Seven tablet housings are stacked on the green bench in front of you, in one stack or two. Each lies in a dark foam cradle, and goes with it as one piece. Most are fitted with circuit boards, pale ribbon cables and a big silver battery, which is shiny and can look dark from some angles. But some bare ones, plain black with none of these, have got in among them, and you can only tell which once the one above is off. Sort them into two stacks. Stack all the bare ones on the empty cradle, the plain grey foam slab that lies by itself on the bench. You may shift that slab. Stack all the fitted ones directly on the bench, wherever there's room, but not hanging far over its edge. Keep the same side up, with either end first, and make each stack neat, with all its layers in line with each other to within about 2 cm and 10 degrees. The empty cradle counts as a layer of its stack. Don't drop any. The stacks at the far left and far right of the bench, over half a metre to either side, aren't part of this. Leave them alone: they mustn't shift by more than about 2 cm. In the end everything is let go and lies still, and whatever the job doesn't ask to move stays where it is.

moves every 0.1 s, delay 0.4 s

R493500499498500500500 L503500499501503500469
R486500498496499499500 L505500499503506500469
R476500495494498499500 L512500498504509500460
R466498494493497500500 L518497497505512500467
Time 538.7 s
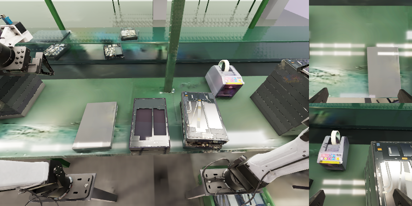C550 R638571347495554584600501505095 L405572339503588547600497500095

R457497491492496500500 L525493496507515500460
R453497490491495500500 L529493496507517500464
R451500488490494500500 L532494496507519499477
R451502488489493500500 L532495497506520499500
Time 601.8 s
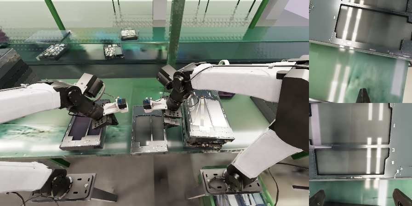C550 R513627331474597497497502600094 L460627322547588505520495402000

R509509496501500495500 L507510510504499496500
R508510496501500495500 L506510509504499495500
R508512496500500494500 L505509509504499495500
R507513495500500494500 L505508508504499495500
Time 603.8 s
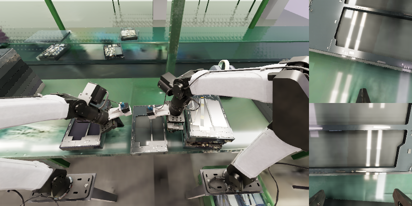C550 R519633330484599499497501600094 L464635325554583511522499403000

R499517500500499499500 L504509502499494502500
R497522500 L503513502500492502500
R493521501500499501500 L502515503501490503500
R490515502500500504500 L501513504502489503500
R487508503500500506500 L501510507503489502500
R481502503500499510500 L500507508503490502500
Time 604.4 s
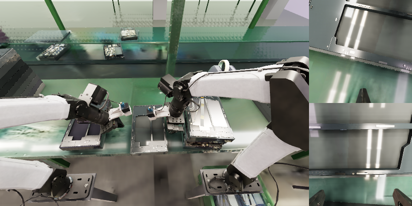C550 R519636329485599498497501600094 L464637324554583511526497403000

R478498502500499512500 L500505508503492502500
R474497501499498514500 L501504507503495502500
R469495501500497517500 L501503506503497502500
R466494501500497520500 L501503505503498502500
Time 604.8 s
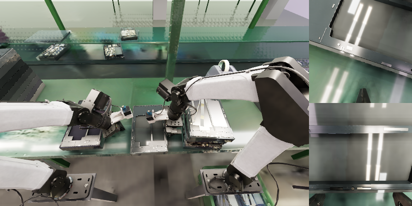C550 R517641329483599498497501600094 L464642323551585515534496406000

R462494501500496523500 L501502504503499501500
R461493500499496523500 L501501503503500501500
R460493500499496524500 L500500503
R464492501500496520500 L500500503
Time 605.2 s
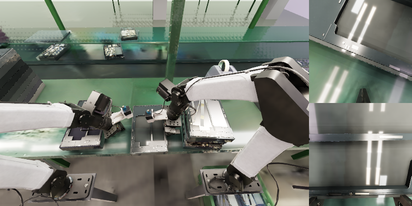C550 R516641330480598498498501600094 L464643324550585518539496408000

R470492501500496516500 L500500503
R479494501500497511500 L500500502
R486496501500498507500
R490498501500498505500
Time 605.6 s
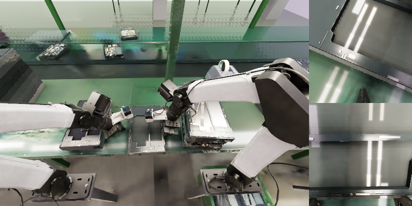C550 R512642329470595498497502600094 L464643325550584519540497408000

R493499500500499504500
R495501500500499502500
R497501500
R500502500500500500500
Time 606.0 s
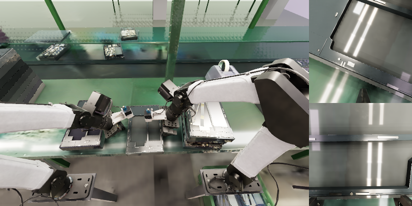C550 R511642329467594498497502600094 L464643325550584520540499408000

R503503500500500498500
R503502500
R502502500
R502502500
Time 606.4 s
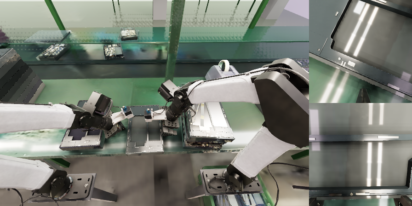C550 R511642329467594498497502600094 L464644325549585520540499408000

R501502500
hold
hold
hold
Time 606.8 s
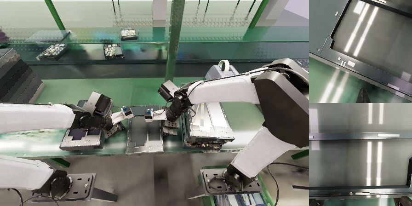C550 R511642329467595498498501600094 L464644325549585520540499408000

hold
hold
hold
hold
hold
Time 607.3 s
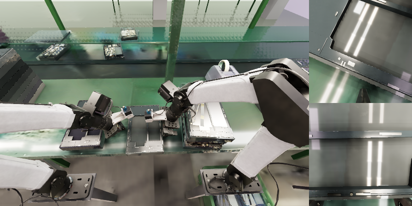C550 R512643329468595498498502600094 L464644325549585520540499408000

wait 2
R496497501500499503500 L504497501500501499500
R493496501500499505500 L507495501500502498500
R490495500499499507500 L510493502500502496500
R487494501499498508500 L512491503500503495500
R484492502500498509500 L514489505501503493500
R481490503501497511500 L516486506502503492500
R476487504502497513500 L517484508504504492500
R472484505502496515500 L519482510504504491500
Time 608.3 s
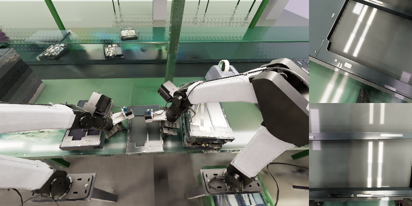C550 R511643329467594497497502600094 L465643325550584519538499408000

R472484505502496515500 L516484510504503492500
R475485504502496514500 L513485510504502494500
R475485504502496514500 L513485510504502494500
R475485504502496514500 L513485510504502494500
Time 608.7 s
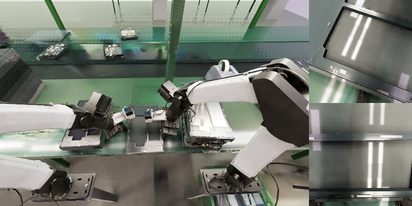C550 R510642329466594497497502600094 L468642324554582518536497407000

R475485504502496513500 L513485510504502494500
R475485504502496514500 L513485510504502494500
R475485504502496513500 L513485510503502494500
R475486504502496513500 L513486510504502494500
R480483504502497511500 L509485508503501495500
R484481503501498509500 L505484506502500496500
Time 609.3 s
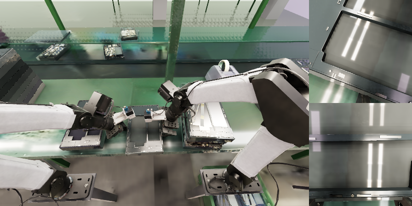C550 R510642329466594497497502600094 L468642324554582518536497407000

R484475503501498510500 L504478505501500496500
R485469503500498510500 L504472505502501495500
R484462502500499512500 L504466504503502494500
R484457501500500513500 L504462503504503493500
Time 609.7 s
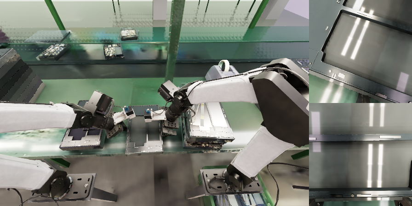C550 R510642329465594496497503600094 L468642324553583517536496407000

R478456499499499514500 L499462499502504493500
R472457496498499514500 L495462496501505492500
R465459497498498514500 L488464494500505493500
R460461496498499513500 L483467491499506493500
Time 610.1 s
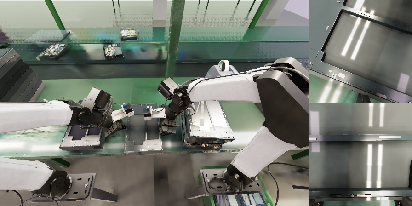C550 R509638329463593496496503600094 L466638324553583517537496407000

R457462497498499512500 L481469489497506494500
R456465497498499511500 L480471489497506495500
R458470499498499509500 L483474487496507494500
R459474499499500507500 L485476486496507494500
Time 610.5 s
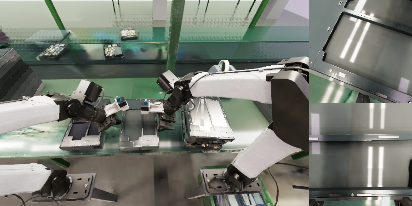C550 R504630331457590496496503600094 L462628325554582519537497407000

R458476500500500507500 L486480485495507493500
R457478501501500507500 L486483484494507492500
R455481503502500507500 L486487484494507490500
R453483504502500507500 L487490484494507489500
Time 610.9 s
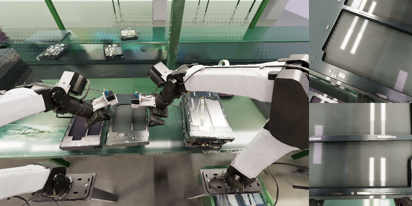C550 R494622332452588497496501600094 L452622326553583518538496407000

R453486504502500506500 L488492483494506488500
R452486504503500506500 L489492482494506487500
R452486505503500507500 L491491482494506487500
R452486505503501508500 L492491481493505486500
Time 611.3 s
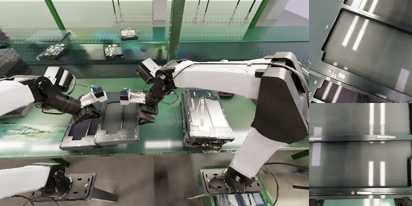C550 R484619332451587496496502600094 L442618327552584517538495408000

R451485505503501509500 L494490481493505485500
R449484504503500510500 L494490480492504484500
R448483504504500511500 L496490479492504483500
R446482503504500513500 L497489479492504483500
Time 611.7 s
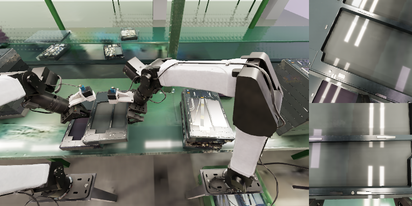C550 R472619333451587495495503600094 L430618327551584517538495408000

R446481503504500514500 L499489477491503483500
R445480503504499515500 L499488477491503483500
R445480504504499516500 L499489478490502483500
R445479504504499517500 L499490477489502482500
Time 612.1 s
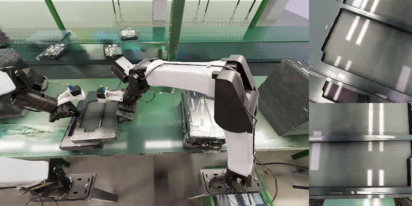C550 R463619334449586495495503600094 L421618328551584516538495408000

R449484503503499516500 L501495477489501483500
R452488502503499515500 L503500476489501484500
R462498501502500512500 L508507476489500485500
R469504501502500510500 L511513477489500486500
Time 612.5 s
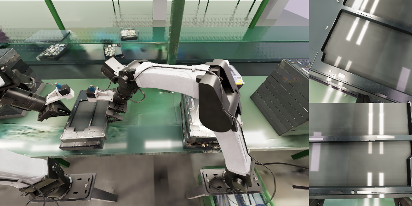C550 R452619335445584495495502600094 L411617329552584517537495407000

R477510502502501508500 L514518477489500488500
R484515502502501505500 L515522476489500490500
R491518501501502503500 L516522474489500490500
R495520501501502501500 L515520474488499491500
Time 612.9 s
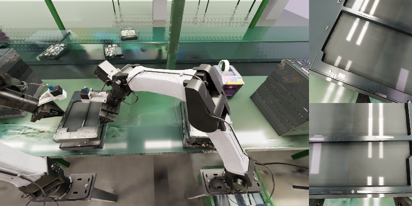C550 R445622335442581495495502600094 L403620330553583517537495407000

R500518503501503499500 L513515475488499493500
R506517505500504496500 L510511476489499495500
R514517507500505493500 L505507478489499497500
R521519510500506490500 L501507479490499500500
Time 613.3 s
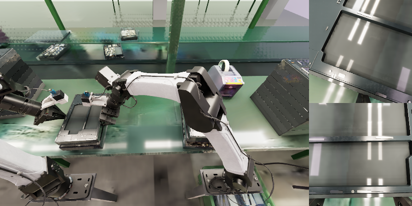C550 R444628335442581495495503600094 L402626330553583517537495407000

R525516510500507488500 L496505482491500503500
R530513510500507486500 L491502484491500506500
R528503507501506487500 L487494488493500508500
R525490505501505489500 L485486493496501509500
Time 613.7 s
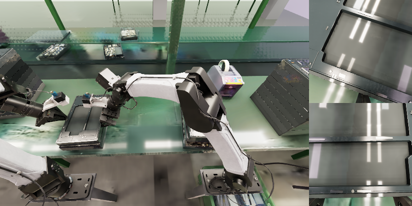C550 R444629335442581495495503600094 L402628330553583517537496407000

R516474505502504493500 L490477494497501506500
R510461505503503497500 L496471493498501503500
R510468506503503498500 L503479485495500500500
R514482505502504496500 L507490478491499498500
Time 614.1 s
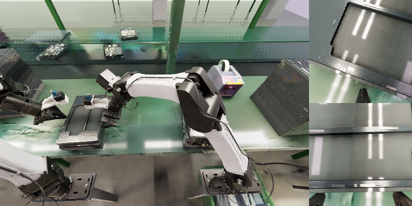C550 R446630334446584493496505600094 L398627332547586519536500407000

R517493503501504494500 L510500474489499496500
R516496504501504494500 L509502475489499496500
R515495505502504495500 L508502476489499496500
R514494505502504495500 L508502477489499496500
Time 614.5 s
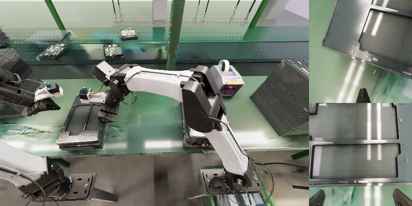C550 R445622335444583494496504600094 L393619338540588526535511407000

R512494506502504496500 L508502479490500497500
R510495506502503497500 L506502482492500497500
R506497505502502498500 L505502487494500498500
R503500503 L503501491497499498500
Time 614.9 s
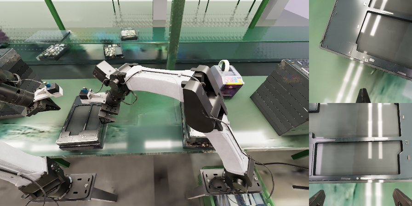C550 R446622334446584494496505600094 L394619336541588524535509407000

R501502502 L502501495
L501501497
L501502499
hold
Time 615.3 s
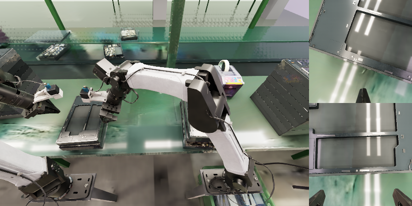C550 R449620335448586496498503600094 L396619332543588518535502406000

hold
hold
L499500502
L499500502
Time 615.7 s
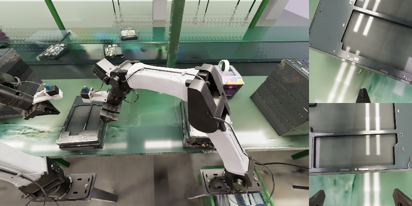C550 R449620335449586497498502600094 L396619331544588517536500407000

L499500502
L500500502
L500500502
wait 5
R502497499499500499469 L504495499498504503531
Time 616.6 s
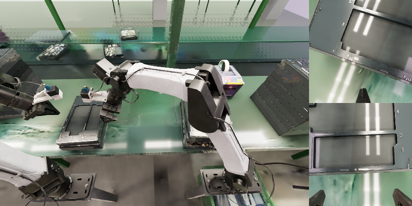C550 R449620335449586497498502600094 L396619331543588517536501407000

R505494499499500499469 L507491498497508506531
R514490499499500497460 L515486498496512508540
R522487498500500496467 L522482499495515510533
R534484497500500495460 L530483498496516509540
R543483496501500494464 L535487497495515507538
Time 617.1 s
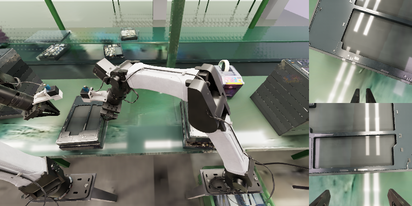C550 R449620336448586497498502600072 L396620331543589517535501406020

R549488495501500493478 L538490496495512504523
R549493496501499493500 L539492496496510502508
R550498496501499492500 L539492497497508501500
R549499496501499493500 L540491498497506501500
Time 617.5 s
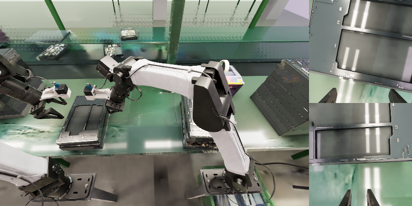C550 R455617336450587497500503600013 L405616332539591509519502402079

R549498495501499494500 L541492498497503500500
R549497495501499495500 L542493498497501500500
R548497495501499496500 L542492500
R548498495500498497500 L544492501499498499500
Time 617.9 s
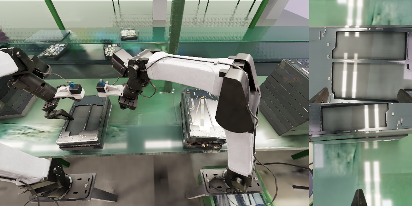C550 R469613335454589498501503600000 L418614332539592502504500400094

R548499494499498497500 L544492503500496499500
R547500493499498497500 L544492505500495499500
R546499491499497497500 L544491506501495499500
R546499489498497498500 L544491507501495498500
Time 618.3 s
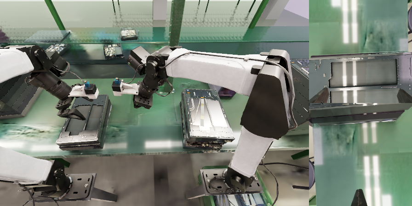C550 R483611335456590500504501600000 L432612330539592497497498400094

R546499489498497498500 L544489510502495498500
R546500489497497498500 L545488512503495498500
R545501488497496498500 L546488513503495498500
R545502487496496498500 L547491513502495499500
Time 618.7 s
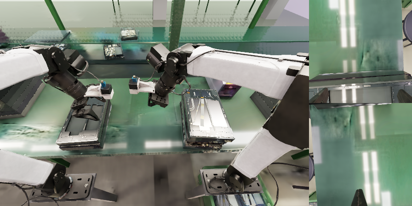C550 R498609336456590502506500600000 L446611329540592495496496400094

R545502486496495497500 L546493514501495499500
R545501485496495497500 L546493514501495500500
R544502484496495498500 L545494514502495500500
R545503483495495498500 L546494514503496500500
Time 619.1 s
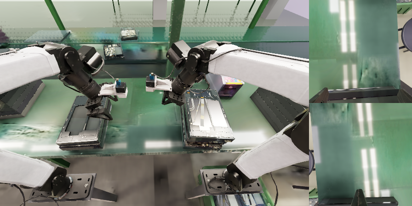C550 R512606336456590504508499600000 L460608328542591495495497400094

R544504483495495498500 L546495514503496501500
R543504483494494498500 L547496514503496501500
R542505482494494499500 L548497514503496500500
R542506481494494499500 L547499513503496500500
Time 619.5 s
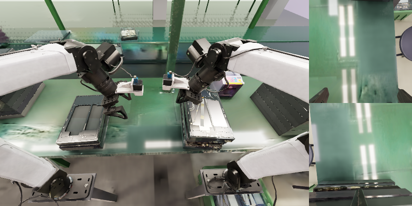C550 R527604337457590506509498600000 L475606328543590493495495400094

R541506480494495500500 L548499514503496499500
R540505480494495500500 L549499514504496499500
R539505481494497501500 L549499514504497498500
R538505481494499502500 L550499512504497498500
